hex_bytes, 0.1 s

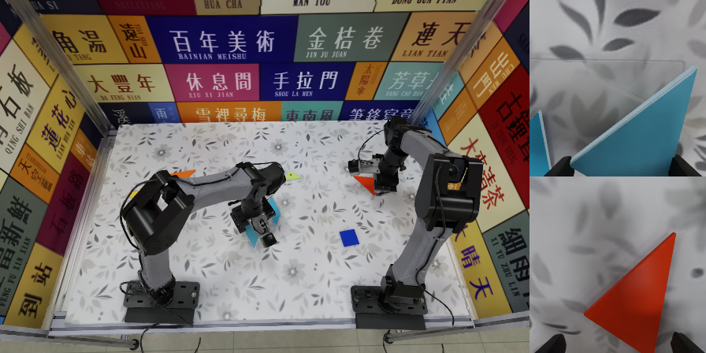R 379 869 492, 0 100 0, 14 0 99, 81. L -23 867 343, 4 99 -9, -88 -1 -48, 68. Camera 906, 1 86 51, 100 -1 0

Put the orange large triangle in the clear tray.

7FE7FE8138008008002007FC80580A7FF80080A516
